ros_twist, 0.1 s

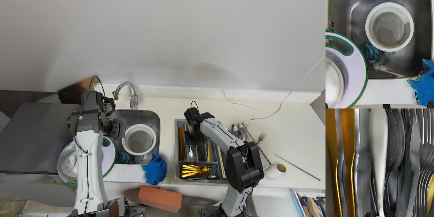R 335 -96 76, 5 1 -100, 5 -100 -1, 16. L 274 277 293, 43 -1 -90, 0 -100 1, 92. Camera -69 72 877, 63 0 -78, 3 -100 3

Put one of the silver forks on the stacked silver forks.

right_twist: {linear: {x: 0.000, y: -0.046, z: 0.102}, angular: {x: -0.15, y: 0.33, z: -0.08}}
right_gripper: {position: 0.016}
left_twist: {linear: {x: 0.000, y: 0.000, z: 0.000}, angular: {x: 0.00, y: 0.00, z: 0.00}}
left_gripper: {position: 0.092}
